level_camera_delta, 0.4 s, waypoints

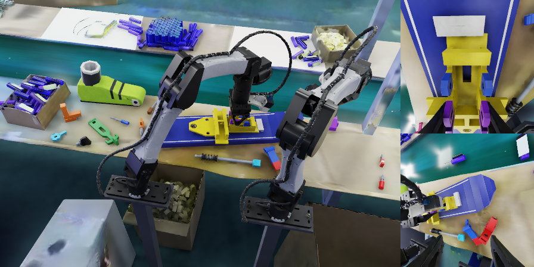R 336 781 812, -34 81 48, 86 47 -18, 64. L 128 891 877, -6 100 0, 4 0 -100, 49. Camera 970, 0 74 67, 100 0 0

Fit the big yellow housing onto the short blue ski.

R500500500500500500499 L509501507501499498457
